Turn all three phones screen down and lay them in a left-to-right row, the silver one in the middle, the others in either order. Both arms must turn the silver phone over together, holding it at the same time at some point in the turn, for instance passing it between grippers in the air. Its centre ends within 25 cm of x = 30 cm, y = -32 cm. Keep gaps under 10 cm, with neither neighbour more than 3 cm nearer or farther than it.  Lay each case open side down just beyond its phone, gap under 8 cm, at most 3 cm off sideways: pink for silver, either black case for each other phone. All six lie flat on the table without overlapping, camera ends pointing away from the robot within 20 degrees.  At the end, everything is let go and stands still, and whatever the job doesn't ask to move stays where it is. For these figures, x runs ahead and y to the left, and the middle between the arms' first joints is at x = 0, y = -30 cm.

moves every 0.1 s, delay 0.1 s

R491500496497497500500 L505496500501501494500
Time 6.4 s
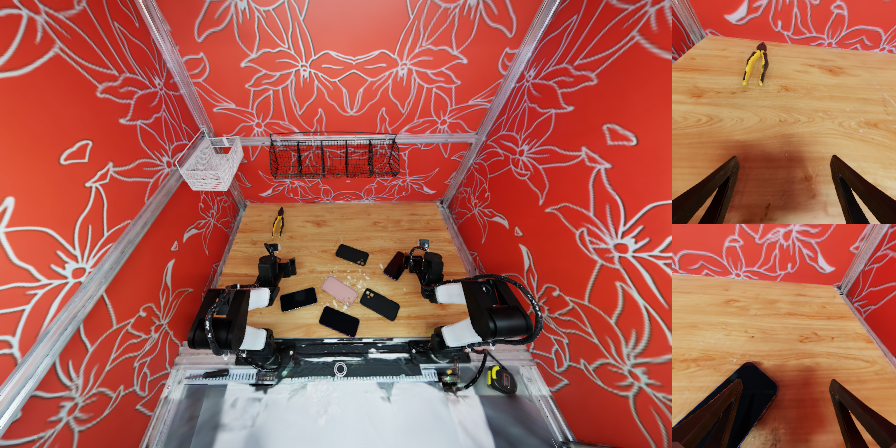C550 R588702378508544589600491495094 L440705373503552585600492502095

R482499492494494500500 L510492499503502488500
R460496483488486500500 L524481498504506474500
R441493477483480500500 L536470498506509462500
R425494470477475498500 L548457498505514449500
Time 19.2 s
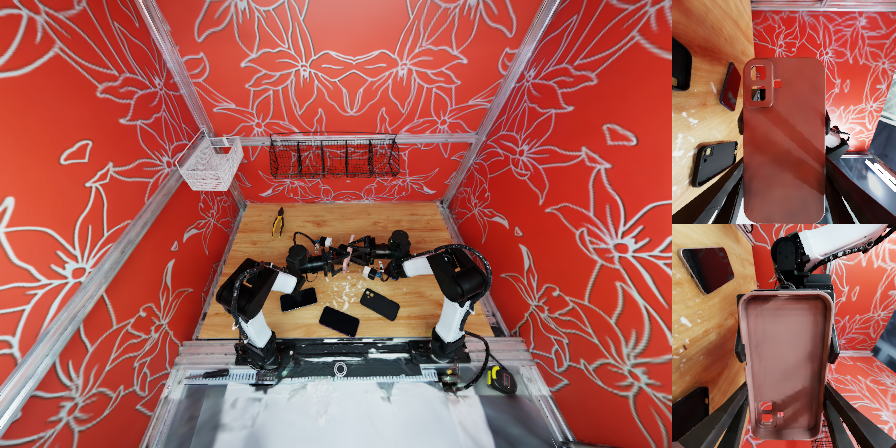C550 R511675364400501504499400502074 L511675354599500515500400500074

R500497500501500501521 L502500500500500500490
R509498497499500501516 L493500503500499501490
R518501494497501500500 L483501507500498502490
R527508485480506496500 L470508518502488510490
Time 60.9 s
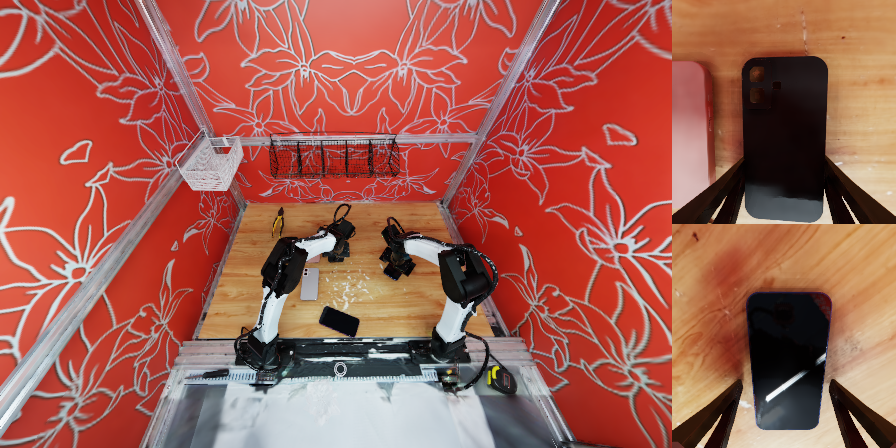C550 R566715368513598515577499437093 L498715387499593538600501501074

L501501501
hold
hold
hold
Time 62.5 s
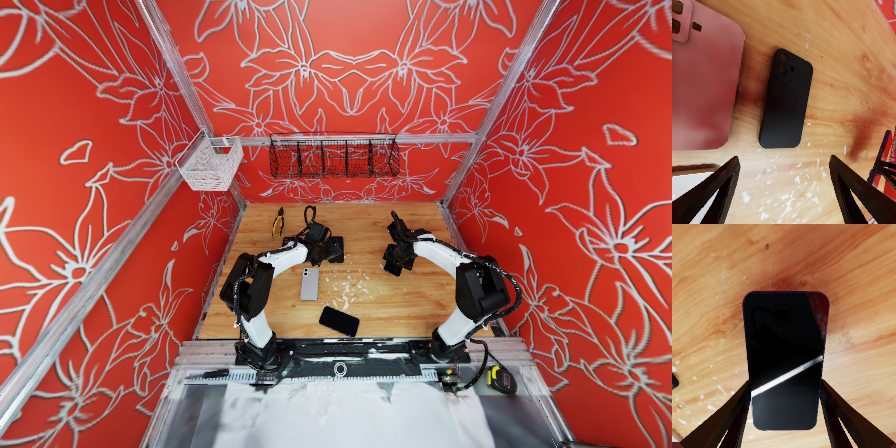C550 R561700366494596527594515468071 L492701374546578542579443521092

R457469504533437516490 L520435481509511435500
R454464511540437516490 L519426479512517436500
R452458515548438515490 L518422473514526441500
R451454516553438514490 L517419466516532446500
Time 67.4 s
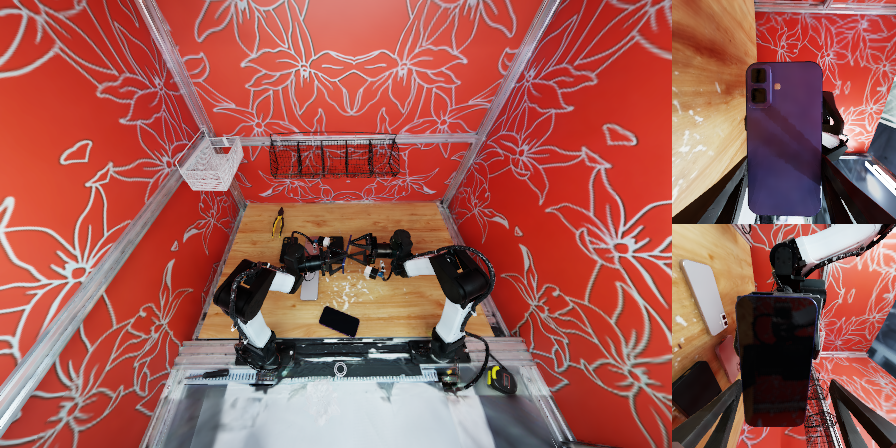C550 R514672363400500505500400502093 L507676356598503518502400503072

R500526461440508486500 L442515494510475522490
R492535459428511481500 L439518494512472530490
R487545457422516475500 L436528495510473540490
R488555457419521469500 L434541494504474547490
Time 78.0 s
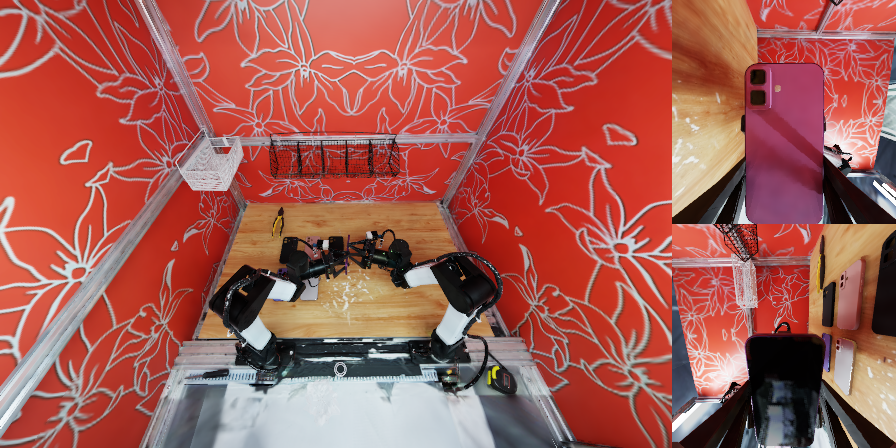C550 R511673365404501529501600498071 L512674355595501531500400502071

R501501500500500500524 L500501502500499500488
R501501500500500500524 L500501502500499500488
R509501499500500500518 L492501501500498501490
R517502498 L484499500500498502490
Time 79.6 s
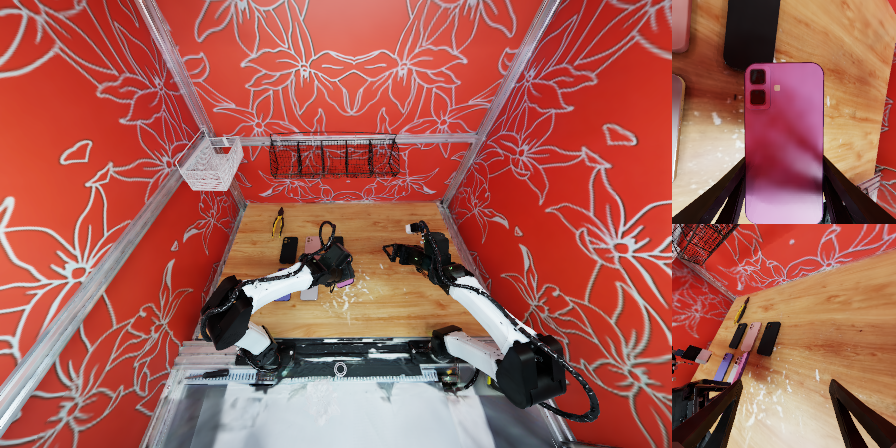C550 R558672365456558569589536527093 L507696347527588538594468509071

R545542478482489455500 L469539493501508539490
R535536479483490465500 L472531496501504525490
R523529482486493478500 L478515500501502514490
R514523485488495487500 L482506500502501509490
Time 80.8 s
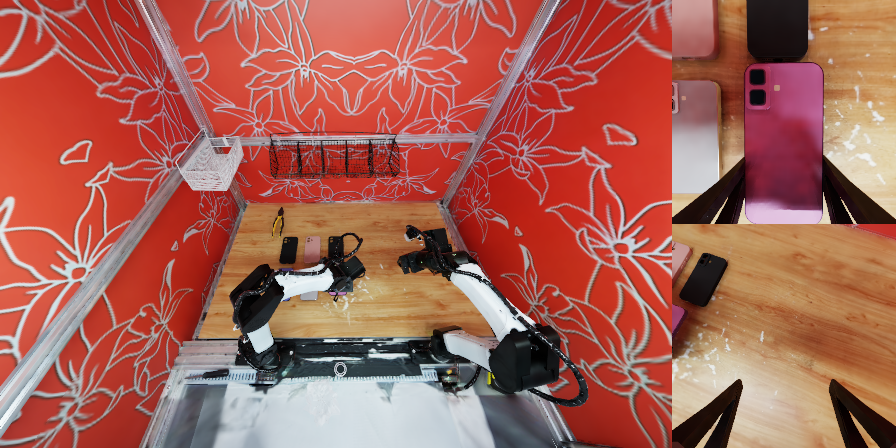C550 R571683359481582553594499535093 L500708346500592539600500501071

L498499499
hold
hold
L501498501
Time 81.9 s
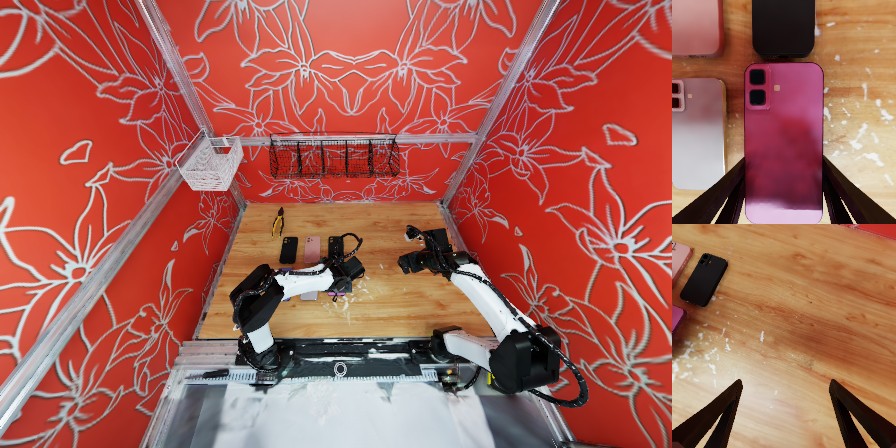C550 R571683359481582553594500535093 L499708345498592538600502501071

L502498501
L501499501
L502499501
L501499501
L503504501
L504509501
L504516501
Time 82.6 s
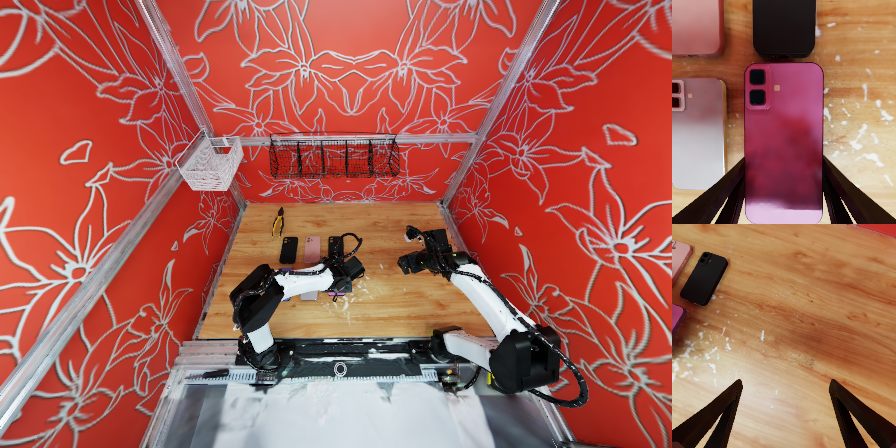C550 R571683359480582553594500535093 L499708345499592538600501501071

L503522499
L500526496
L495528493
L495523494498501502490
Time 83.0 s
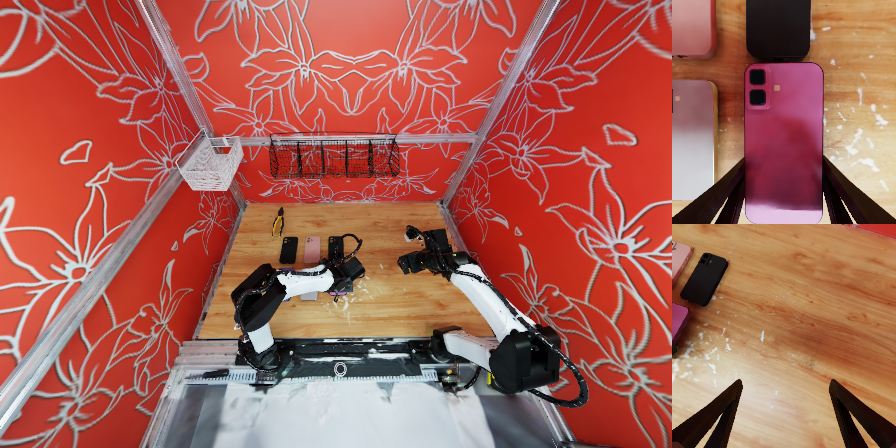C550 R570683359480582553594500535093 L500711346500592539600499502071

L497518496
L498515497
L498514496
L497515495498501503490
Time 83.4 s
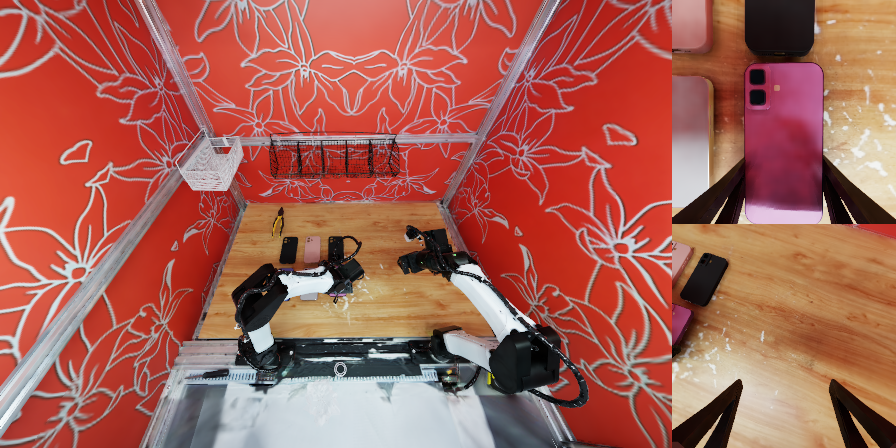C550 R570683359480582553594500535093 L500712346501592540600498502071

L496516494498501503490
L496514495498501503516
L497508496499501502516
L500495499500501501520
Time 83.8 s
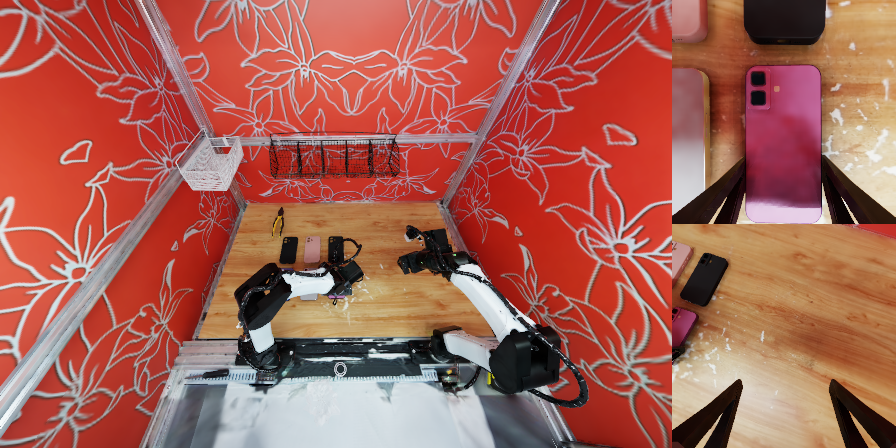C550 R570683359480582553594500535093 L499715345499592539600500502085

L500488498500501501508
L497470498499501501505
L495452499
L477440507
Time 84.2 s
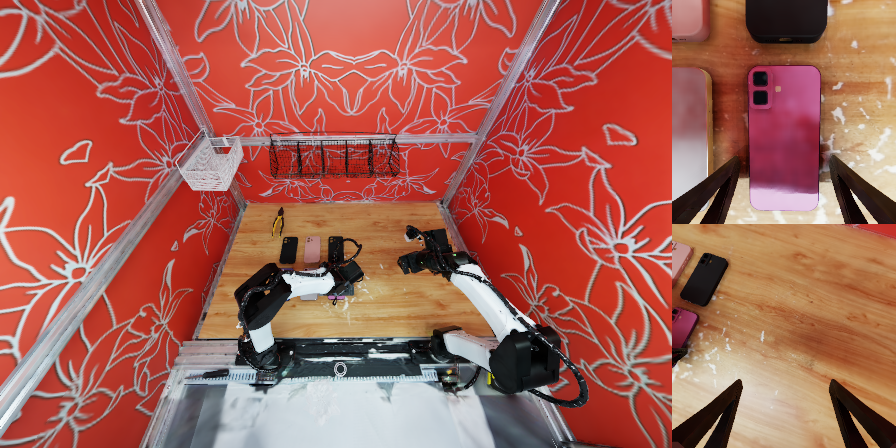C550 R570683359480582553594500535093 L499712345498592538600501502093

L457438512
L441451512
L442464508496503503500
L459478500495505504500
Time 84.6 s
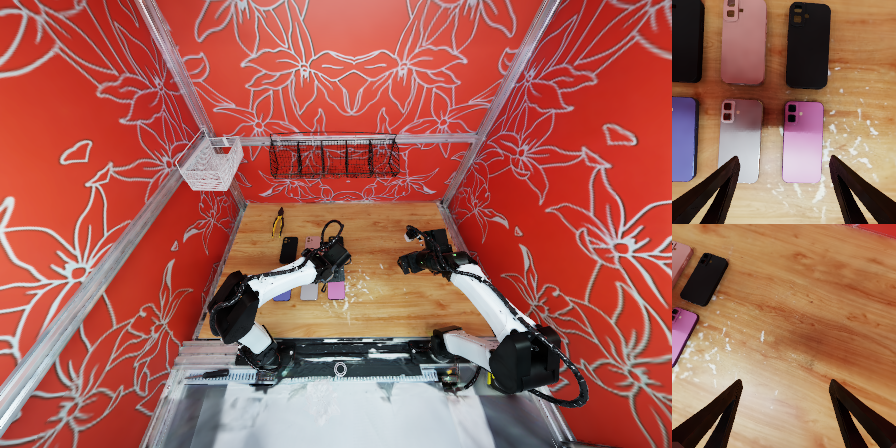C550 R570683359480582553594500535093 L484694352499590543600498507093

L472487496495506503500
L486493493495506502500
L494495493496506500500
L498496493497505499500
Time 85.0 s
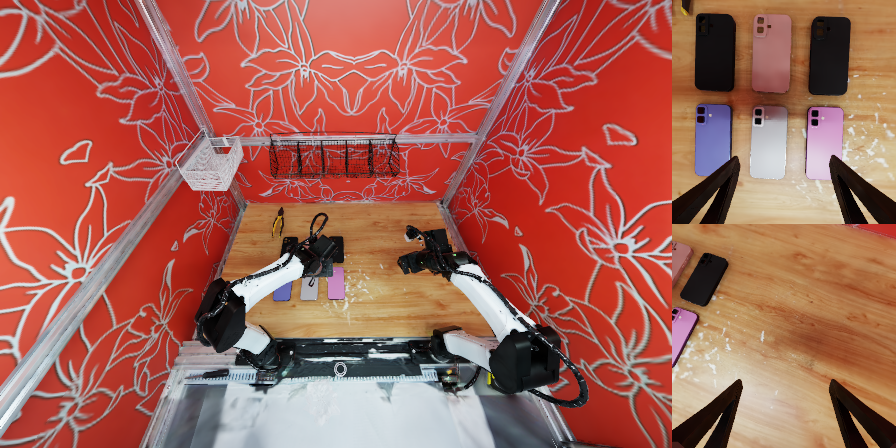C550 R570683359480582553594500535093 L478691353497591541600501504093

L500496494497503499500
L500496494498502499500
L500496494498502499500
L500495496
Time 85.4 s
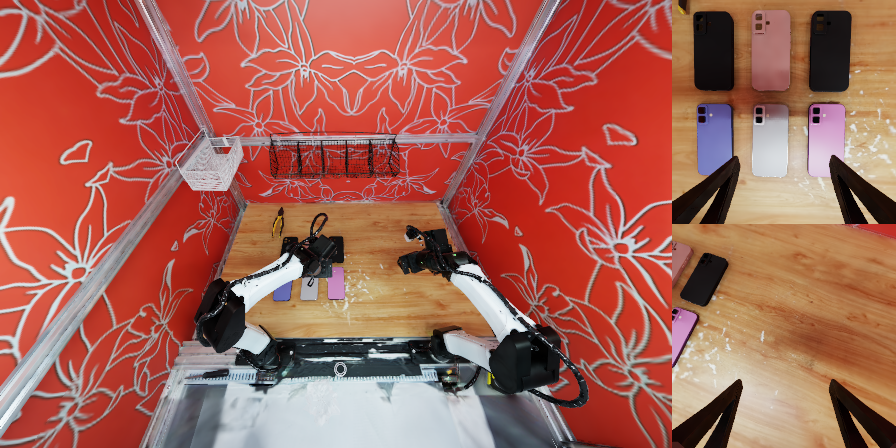C550 R570683359480582553594500535093 L477691352498592539600502502093

L500496497
L500497499
hold
L501499501
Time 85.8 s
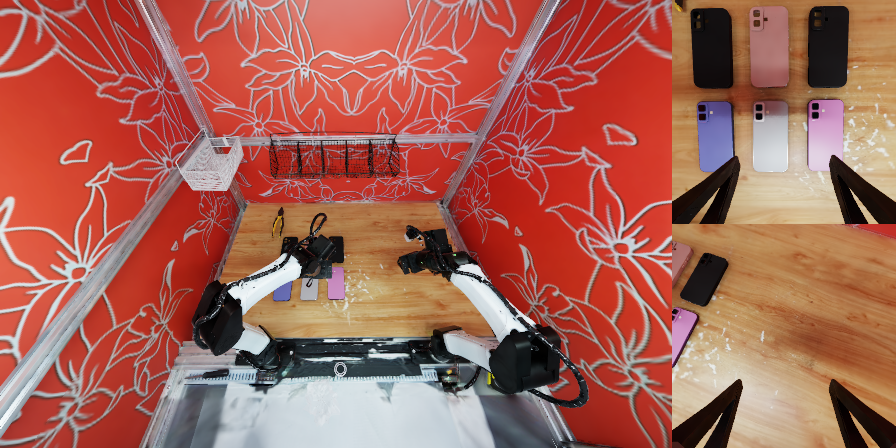C550 R570683359480582553594500535093 L477691351499592538600501501093

L501498502
L501498502
L501498502
L501498502
L501499502
hold
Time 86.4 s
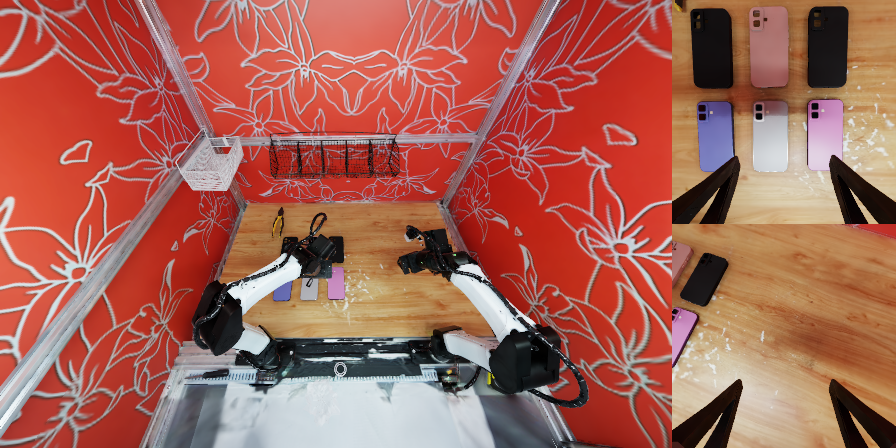C550 R570683359480582553594500535093 L478690351499592538600501501093

hold
hold
hold
hold
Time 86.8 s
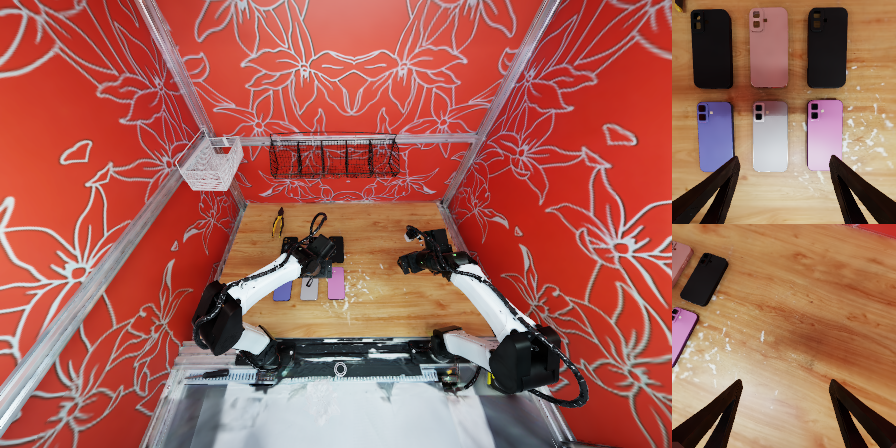C550 R570683359480582553594500535093 L478690351499592539600501501093

hold
hold
hold
hold
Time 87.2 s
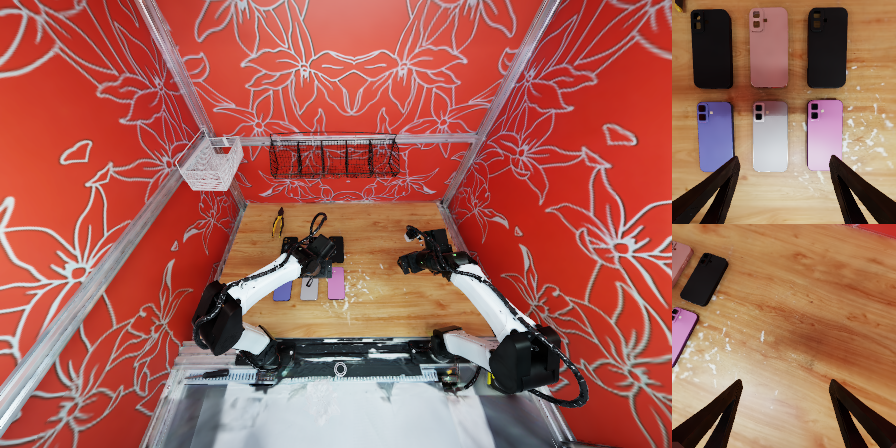C550 R570683359480582553594500535093 L478690351499592539600501501093

hold
hold
hold
hold
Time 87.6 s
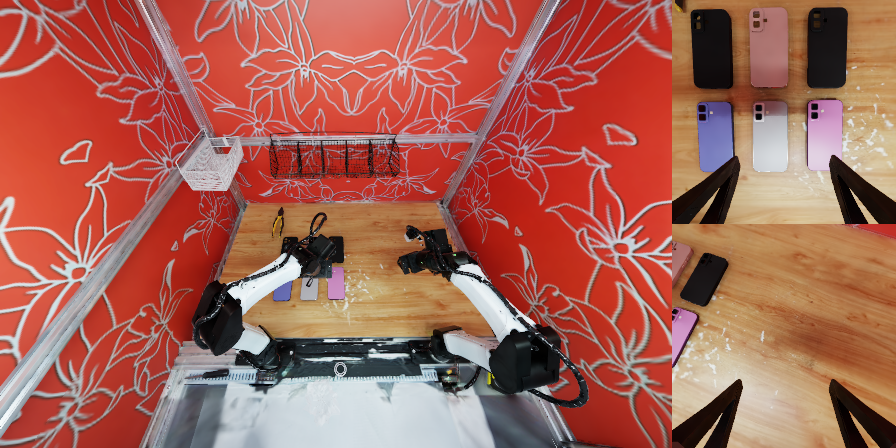C550 R570683359480582553594500535093 L478690351499592539600501501093

done
